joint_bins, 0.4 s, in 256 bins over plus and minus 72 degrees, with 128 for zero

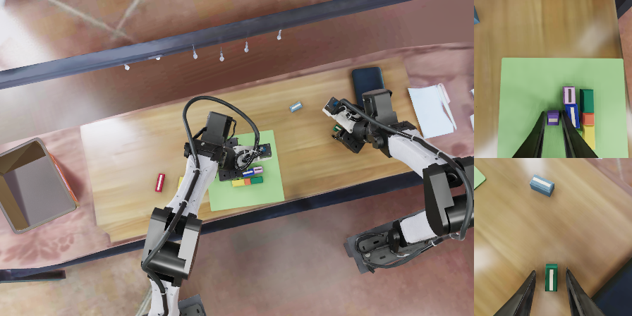R joints -5 93 39 -12 -17 -35, 323 -287 14, 41 27 -87, 56 -83 1, 40. L joints -36 126 88 -39 28 63, 326 -17 17, -10 -48 -87, -98 20 0, 22. Camera 79 91 1304, 20 -7 -98, -35 -94 0

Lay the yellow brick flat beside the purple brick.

128 128 128 128 128 128 111 131 129 138 111 109 138 154
